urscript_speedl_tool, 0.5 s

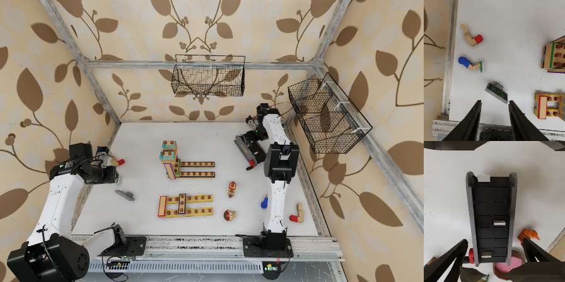R 234 758 604, -7 98 17, 91 -1 42, 93. L -439 687 357, -3 91 41, 100 0 8, 47. Camera 867, 0 78 63, 100 0 0

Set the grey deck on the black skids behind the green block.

speedl(in_tool([-0.005, -0.004, 0.042, 0.00, -0.01, -0.01]), a=5) # right
rq_move(0) # right
speedl(in_tool([0.000, 0.000, 0.000, 0.00, 0.00, 0.00]), a=5) # left
rq_move(126) # left
